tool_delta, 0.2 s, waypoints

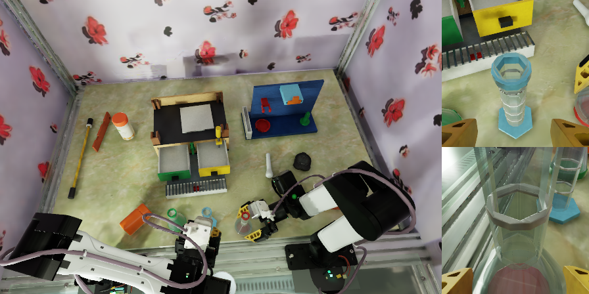R 57 817 215, -89 34 -30, -32 0 95, 58. L -60 729 185, 19 50 84, 98 1 -22, 49. Camera 841, -2 85 52, 100 2 0

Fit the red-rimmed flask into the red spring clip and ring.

R500500500500500500460 L500500500500500500499
